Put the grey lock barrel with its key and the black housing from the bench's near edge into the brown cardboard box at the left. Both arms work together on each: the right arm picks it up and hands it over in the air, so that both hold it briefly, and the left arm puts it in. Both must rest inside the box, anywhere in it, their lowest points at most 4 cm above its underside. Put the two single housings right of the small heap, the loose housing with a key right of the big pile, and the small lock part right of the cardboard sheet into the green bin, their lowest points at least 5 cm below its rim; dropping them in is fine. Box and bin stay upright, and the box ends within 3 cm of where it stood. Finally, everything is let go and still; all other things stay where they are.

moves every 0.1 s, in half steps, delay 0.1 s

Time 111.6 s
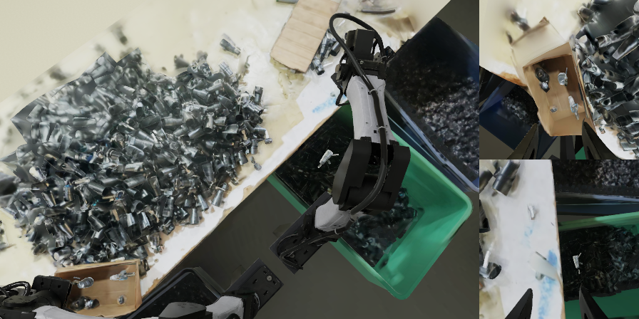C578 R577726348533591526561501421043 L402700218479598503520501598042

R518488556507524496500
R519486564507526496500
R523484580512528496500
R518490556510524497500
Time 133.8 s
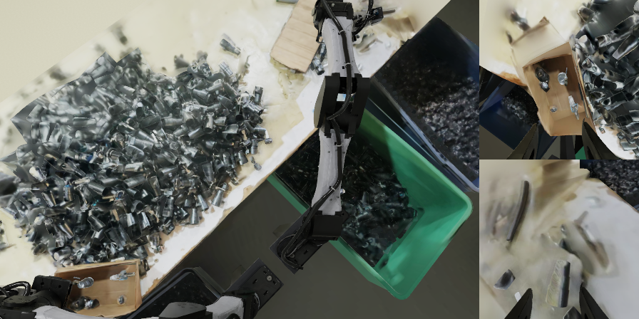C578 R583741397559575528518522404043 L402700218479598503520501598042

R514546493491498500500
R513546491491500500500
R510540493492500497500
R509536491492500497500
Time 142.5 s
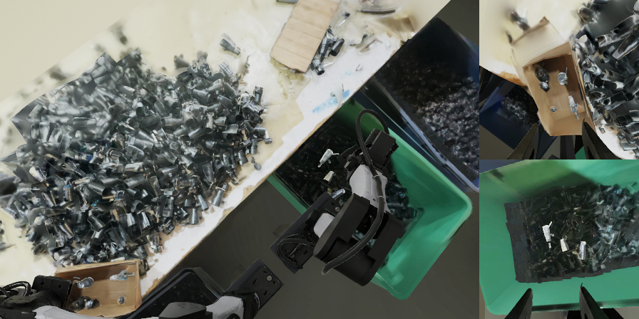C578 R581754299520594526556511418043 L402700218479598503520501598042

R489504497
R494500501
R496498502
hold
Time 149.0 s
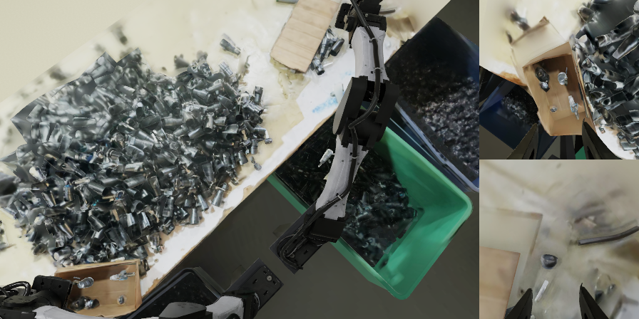C578 R582735406516577562597500475043 L403700218479598503520501598042

R491502518
R490500516
R490502516
R490502516
R490502516
R490502516
R490502516
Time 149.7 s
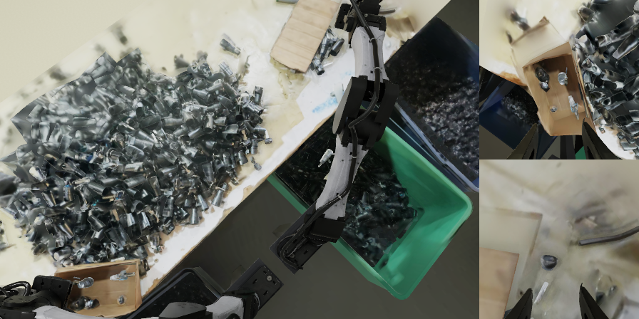C578 R582735406516576562597500475043 L403700218479598503520501598042

R491502514
R493504508
R498502505
R497502504
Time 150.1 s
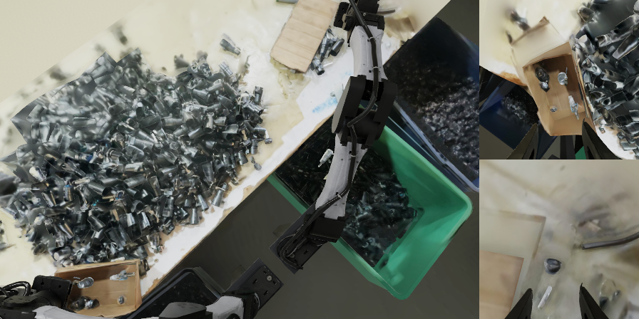C578 R581735407516576563597500476043 L403700218479598503520501598042

R497502504
R497502504
R497502504
R497502504
R497502504
R497502504
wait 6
R503502501501490502495
R504504503503480505495
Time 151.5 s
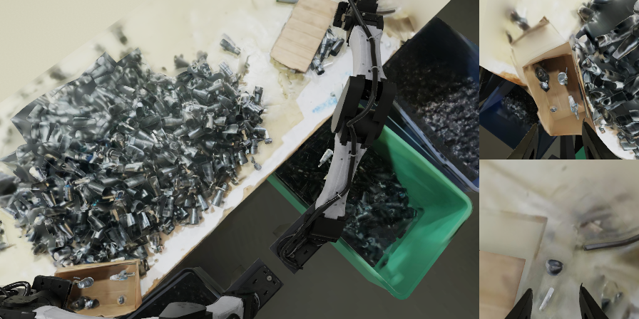C578 R580735408515576563597500477042 L403700218479598503520501598042

R506506504502466508500
R508510503504458512500
R514512502504456512500
R510518497502454513500
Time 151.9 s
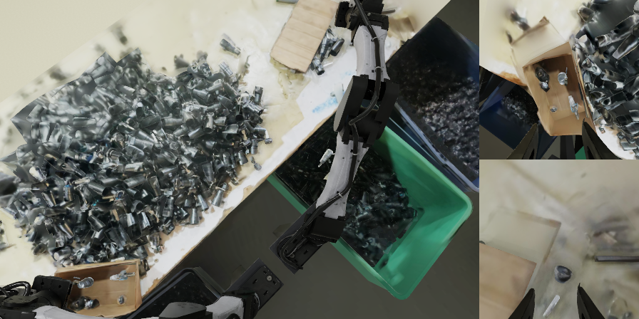C578 R580736410502574567600504493038 L403700218479598503520501598042

R500526504501462511500
R494534510501470511500
R494526505499480507500
R496526502498490505500
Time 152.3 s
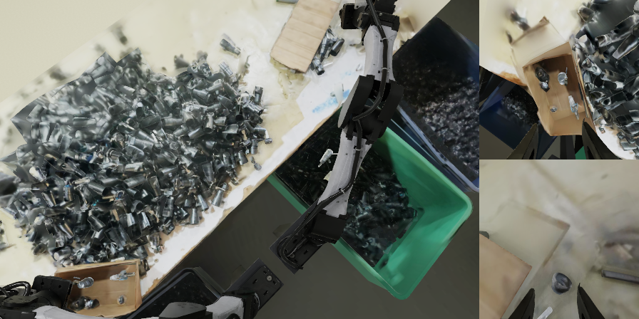C578 R580740412486573567599509511038 L403700218479598503520501598042

R504520503
R506522504
R506526504
R507528501
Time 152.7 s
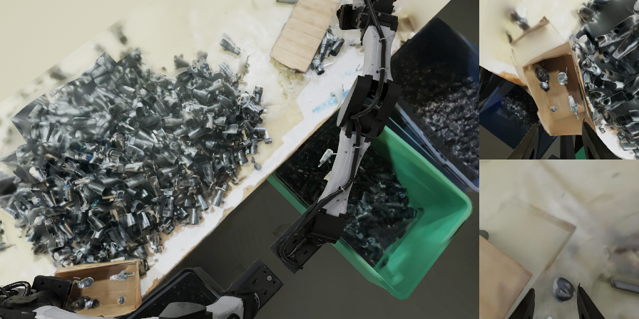C578 R579742414483573567599510514038 L403700218479598503520501598042

R507522501
R508512498
R510506497
R509502495499500503495
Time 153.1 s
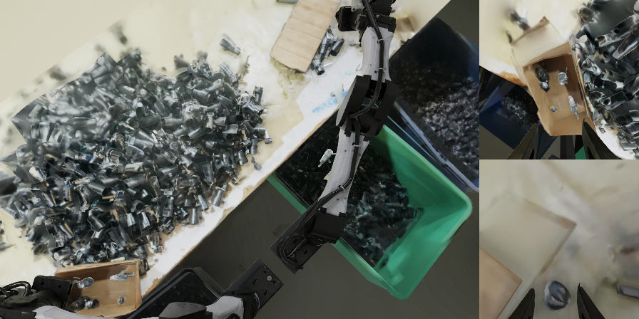C578 R579745415483573566598510514038 L403700218479598503520501598042

R508502494499500503495
R508504494499502503492
R508506494498502501492
R509506491496502502492
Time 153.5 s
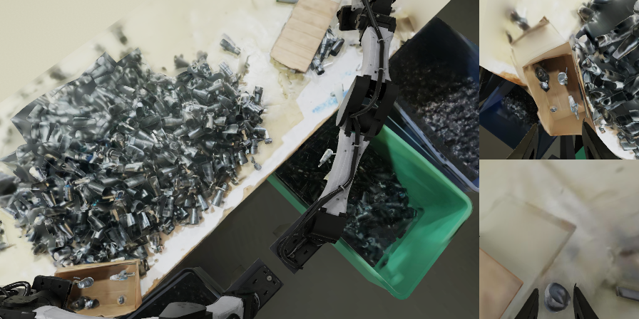C578 R579745415483572567598510515029 L403700218479598503520501598042

R508508489495502503492
R508508489496502502492
R509508491496502502492
R508508489496502502495
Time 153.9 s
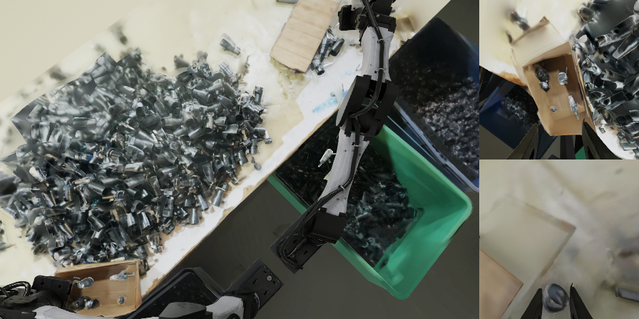C578 R579745415483572567598510515024 L403700218479598503520501598042

R510508488496502502495
R506502490495502503506
R505496493
R505496493
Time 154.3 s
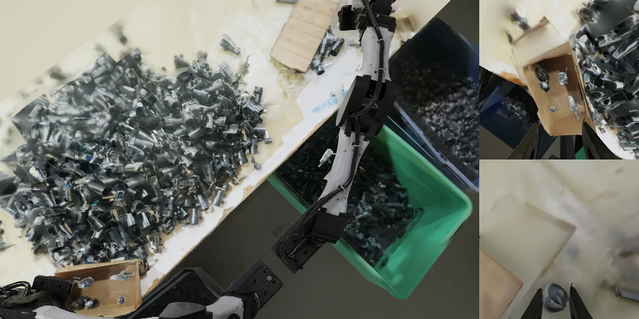C578 R579744415483572567598510515024 L403700218479598503520501598042

R506498495
R505506493
R505506493
R505506493
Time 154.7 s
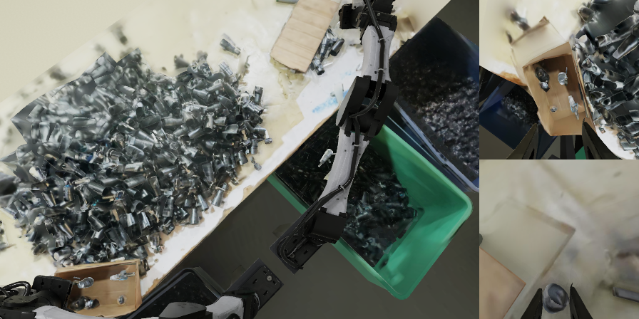C578 R579743416483572567598510515024 L403700218479598503520501598042

R504506491
R504508491
R505506493
R505506493
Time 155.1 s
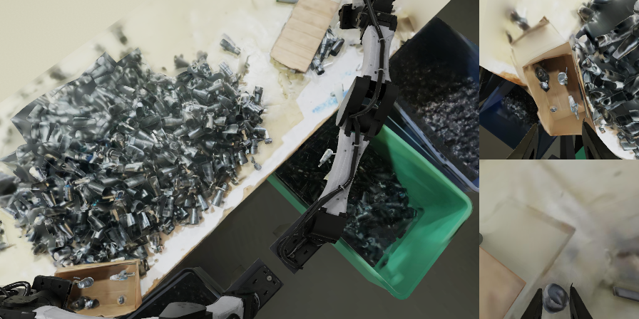C578 R579743415483572567598510515024 L403700218479598503520501598042

R505506493
R505506493
R506504495
R506504495
R504504495
R505502497
R505502497
R505502497
R505502497
R505502497
R505502497
R507502496
R507488492
R508474485
R510434472
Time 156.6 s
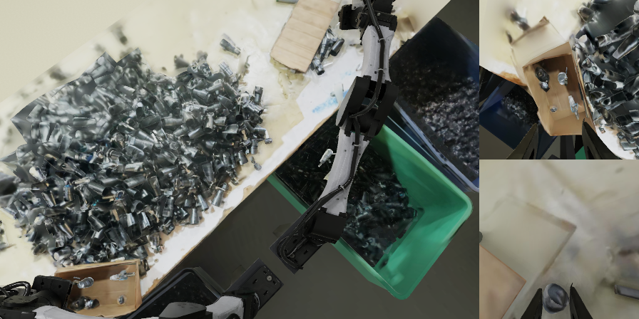C578 R579744415483573566598510514024 L403700218479598503520501598042

R512396458498502501500
R514362444501504497500
R517342437504506495500
R512372422502506495500
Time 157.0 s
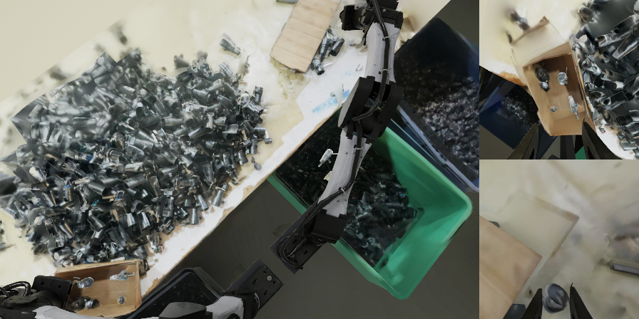C578 R579735408482576562598513513024 L403700218479598503520501598042

R504416412499508494500
R503458418495508494500
R503482418493510495500
R501488414494510492500
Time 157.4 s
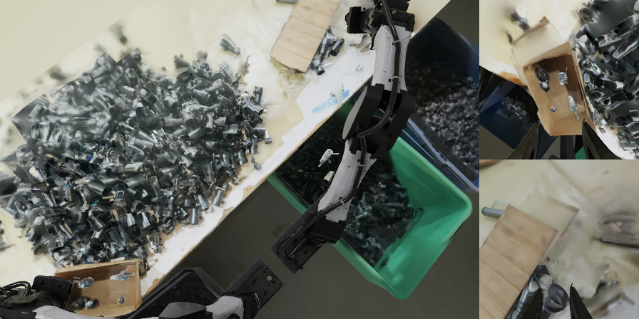C578 R577724396484578561599512511024 L403700218479598503520501598042

R499488406494512492500
R503478431498510492500
R501478432499510494500
R498486422497512495500
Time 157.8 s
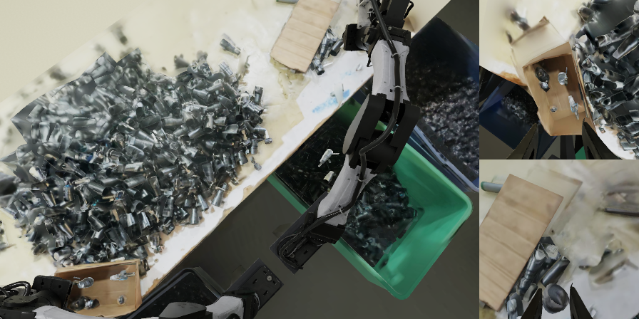C578 R575726384487581557599510508024 L403700218479598503520501598042

R492494405493514495500
R498486431495512496500
R498486431497512495500
R496494421495512494500
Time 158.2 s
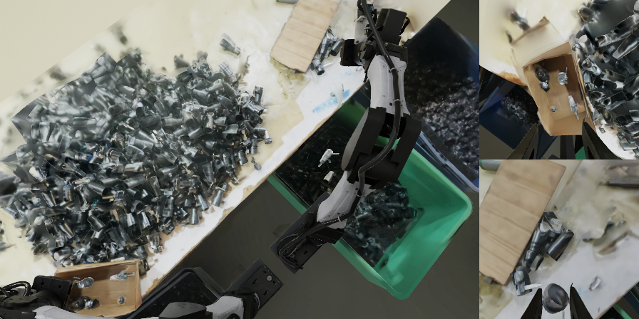C578 R574726373490583554599509505024 L403700218479598503520501598042

R492500405492514493500
R497492429496512493500
R494492431497512495500
R489500422495510494500
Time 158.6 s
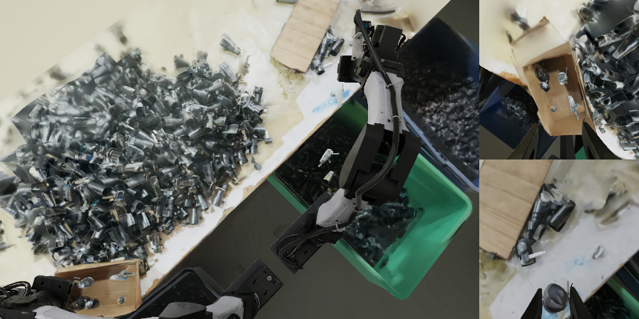C578 R572728361493586551600508500024 L403700218479598503520501598042

R484504407493512495500
R489500431496510493500
R489500431496510493500
R488506421495510494500
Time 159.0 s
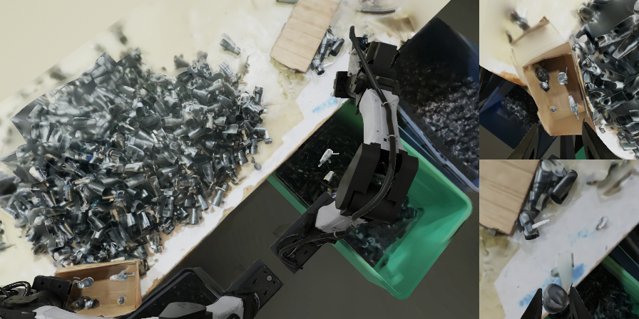C578 R570729350496588548600506497024 L403700218479598503520501598042

R485510404493512495500
R490504429495510494500
R489508427493510495500
R486514415490510494500
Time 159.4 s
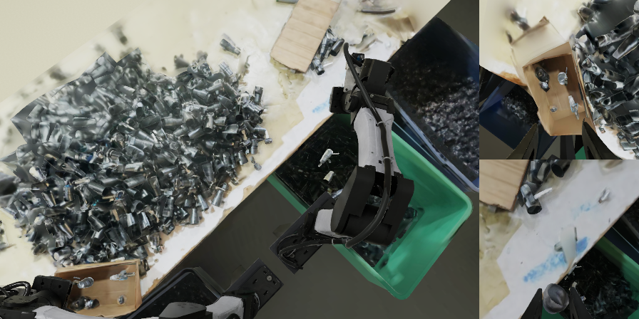C578 R567729339499589546600504494024 L403700218479598503520501598042

R482518399488512495500
R488512425493510495500
R492522428491510496500
R492534419488510495500
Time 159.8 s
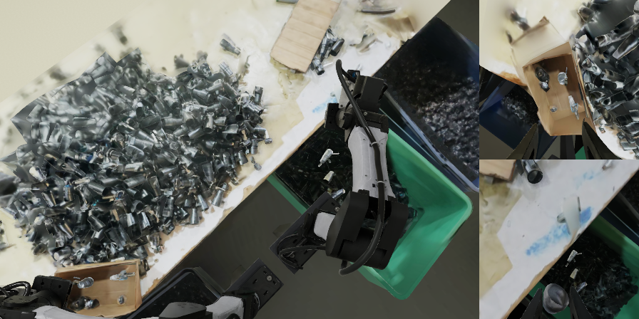C578 R565731328502591542600503490024 L403700218479598503520501598042

R489536418488510495500
R495548428490510494500
R499562437490512494500
R501556450491510496500
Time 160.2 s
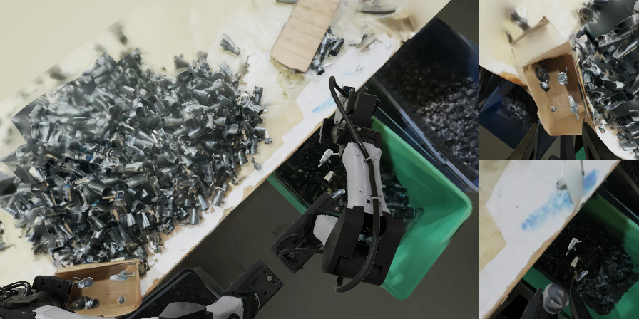C578 R563737318504593537599501487024 L403700218479598503520501598042

R503552462494508496500
R508550476497506495500
R507556474494506496500
R507554470491506496500
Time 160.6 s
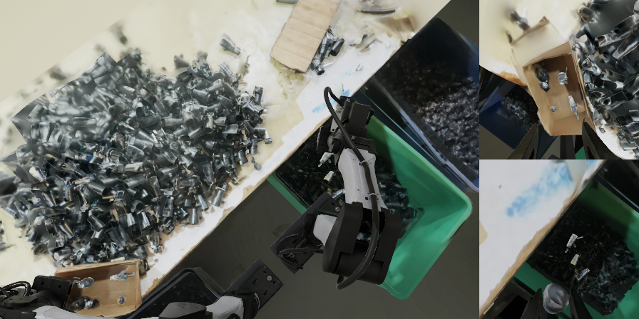C578 R563744315505593536599500486024 L403700218479598503520501598042

R506544472492506497500
R507530474494506496500
R505528475495506498500
R508526476496506497500
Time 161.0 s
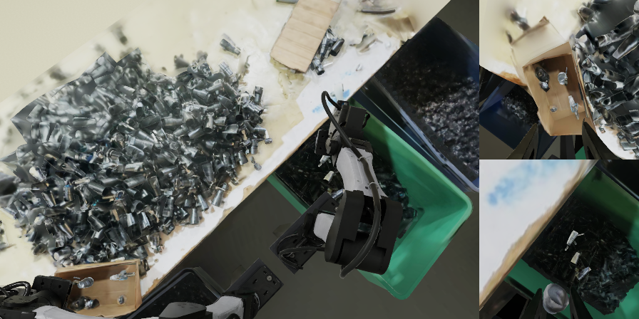C578 R563749314506594534599499485024 L403700218479598503520501598042

R507530474494506496500
R505530475494506496500
R507532474494506496500
R507528474495508498500
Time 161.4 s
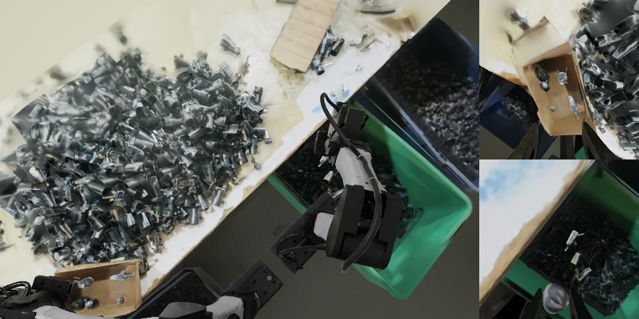C578 R563752314506594534599499485024 L403700218479598503520501598042

R505522475495506498520
R504516478496506497520
R504512478496506497511
R506512477496506497500
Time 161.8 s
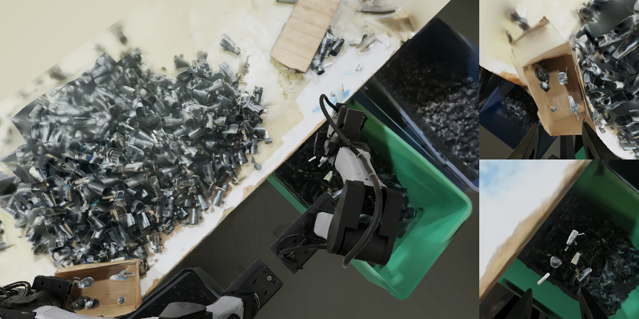C578 R563753314506594533599499485043 L403700218479598503520501598042

R506512477496506497500
R506512477496506497500
R504512478496506497500
R504512478496506497500
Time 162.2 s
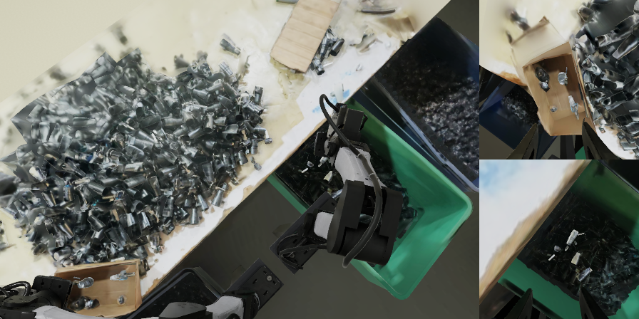C578 R563753314506594533599499485043 L403700218479598503520501598042

R506512477496506497500
R506512477496506497500
R506512477496504497500
R504512478496504497500
R504512478496504497500
R504512478496504497500
R504512478496504497500
R504512478496504497500
R504508482496504497500
R507500492
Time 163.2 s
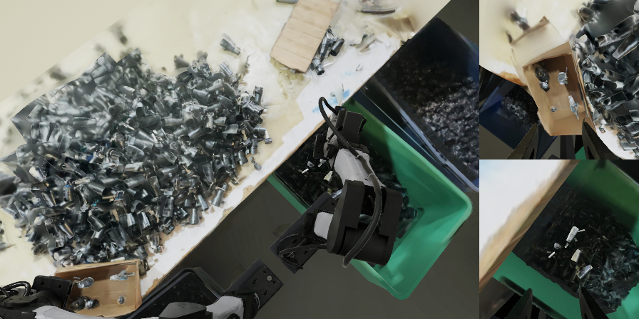C578 R563755312506595531599498484043 L403700218479598503520501598042

R505496497
R504496498
R504496498
R504496498
R504496498
R504496498
R502496499
hold
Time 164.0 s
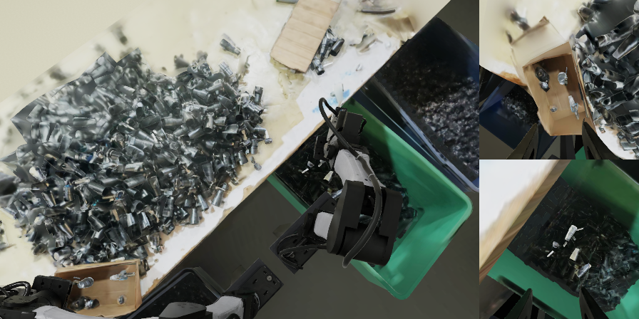C578 R564755311508595531599498484043 L403700218479598503520501598042

hold
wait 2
R501492497
R501486497
R500464500
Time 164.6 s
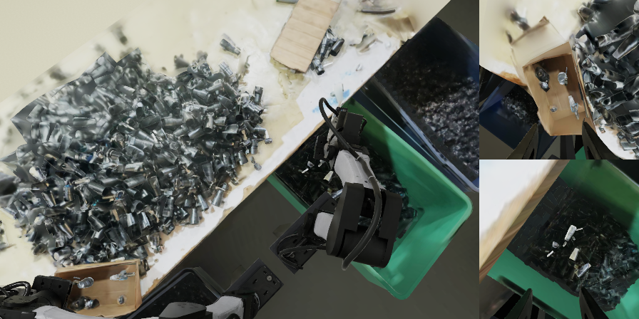C578 R564754311508595531599498483043 L403700218479598503520501598042

R501444506
R506418521508500498500
R508400534512500496500
R507396532512500496500
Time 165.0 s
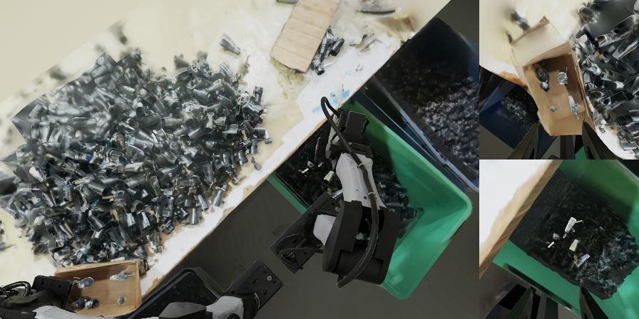C578 R563747307507596527599498483043 L403700218479598503520501598042

R508398529510500497500
R507416528510500497500
R507434526510500497500
R504458521508500498500
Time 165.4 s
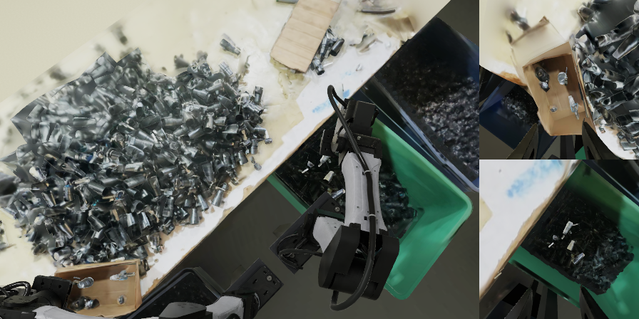C578 R563734309508595529598497483043 L403700218479598503520501598042

R503470519506500499500
R505478518
R505478518506500499500
R503480519506500499500
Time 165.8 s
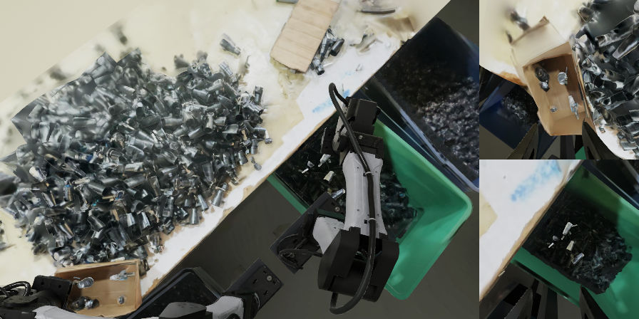C578 R564732309508595529598497482043 L403700218479598503520501598042

R503480519
R503480519
R505480518
R505480518
R503484514
R501486511
R501486511
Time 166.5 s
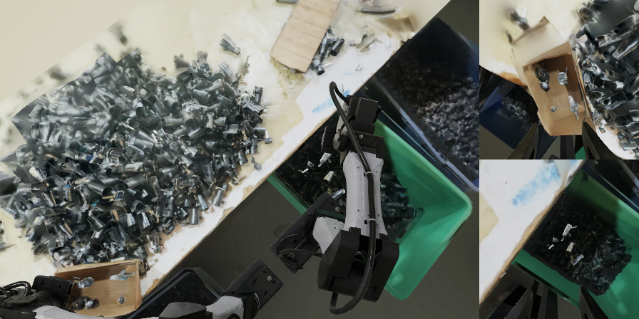C578 R564731310508595530598497482043 L403700218479598503520501598042

R501488511
R501488511
R501488511
R501488511
R501488511
R502490508
R500494504
hold
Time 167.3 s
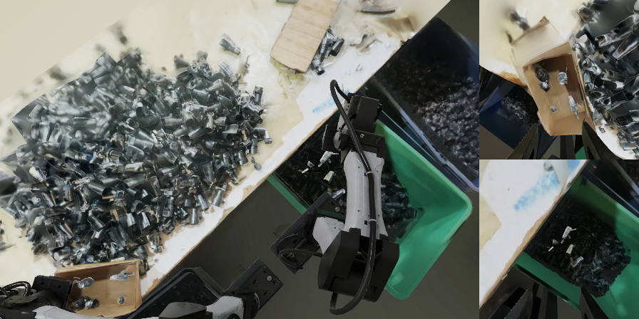C578 R564730311508594532598497482043 L403700218479598503520501598042

hold
hold
hold
hold
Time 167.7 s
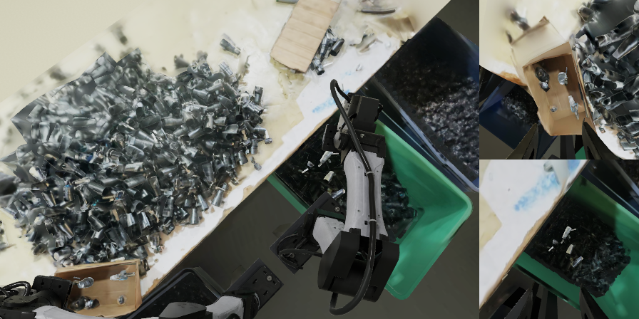C578 R564730311508594532598497482043 L403700218479598503520501598042

hold
hold
hold
hold
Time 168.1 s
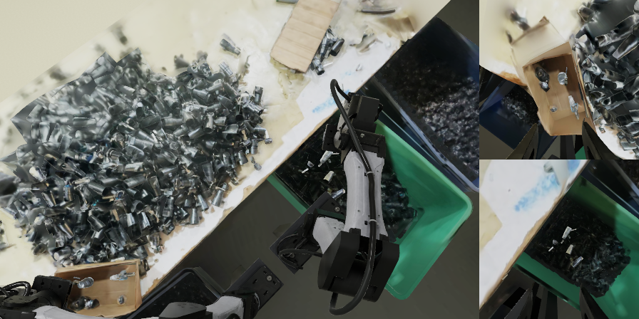C578 R564730311508594532598497482043 L403700218479598503520501598042

hold
hold
hold
hold
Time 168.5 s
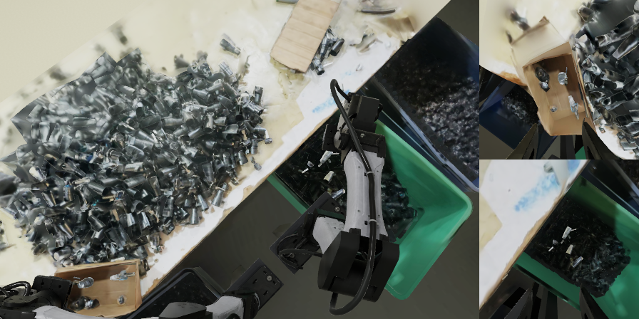C578 R564730311508594532598497482043 L403700218479598503520501598042

done
